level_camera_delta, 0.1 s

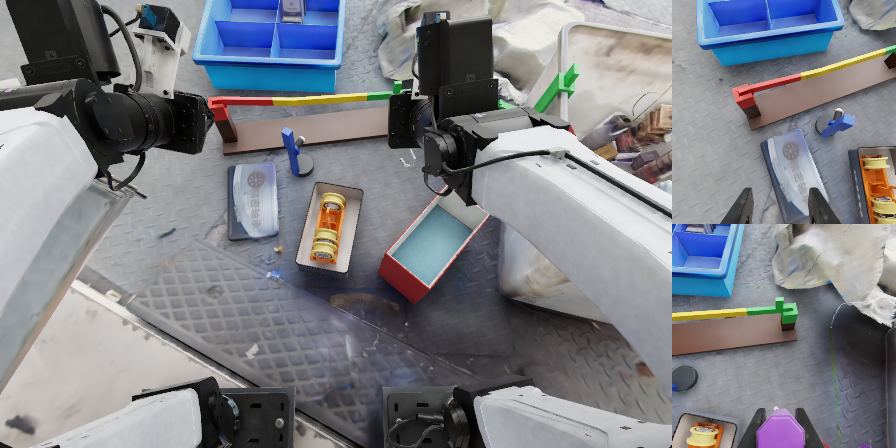R 118 412 350, 2 68 74, 100 -4 0, 20. L -193 397 329, 15 73 66, 98 0 -22, 35. Camera 659, 0 92 39, 100 0 0

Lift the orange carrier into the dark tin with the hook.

R532510505500513500486 L500500500500500500501
